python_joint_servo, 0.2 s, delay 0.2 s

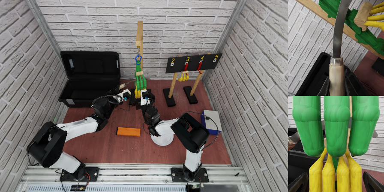R joints 44 105 45 70 26 -5, 406 -26 238, 94 29 15, 29 -96 0, 94. L joints -31 87 43 48 -14 59, 418 101 270, 95 -30 4, -13 -53 -84, 22. Camera -140 -39 904, 62 -1 -79, 0 -100 1
right.servo_j([0.760, 1.828, 0.792, 1.219, 0.447, -0.079])
right.gripper.move(0.094)
left.servo_j([-0.542, 1.519, 0.745, 0.837, -0.240, 1.021])
left.gripper.move(0.022)

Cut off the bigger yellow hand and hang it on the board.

right.servo_j([0.767, 1.825, 0.784, 1.227, 0.455, -0.083])
right.gripper.move(0.095)
left.servo_j([-0.518, 1.516, 0.755, 0.790, -0.218, 1.008])
left.gripper.move(0.000)
